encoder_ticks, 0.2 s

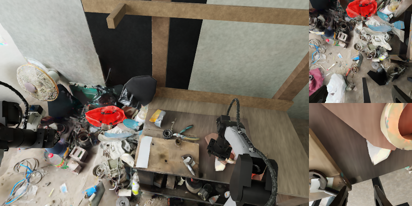R joints -11 102 74 -65 0 21, 299 -365 77, -5 0 -100, -52 -85 3, 40. L joints 13 77 98 -83 6 12, 277 354 310, 48 0 -88, -1 -100 0, 93. Camera -41 -60 874, 66 -1 -75, -1 -100 0
1928,3206,2885,1309,2051,2291,40,2193,2919,3159,1103,2120,2182,93

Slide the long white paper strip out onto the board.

2078,3182,2873,1326,2047,2416,34,2193,2919,3159,1103,2120,2182,93
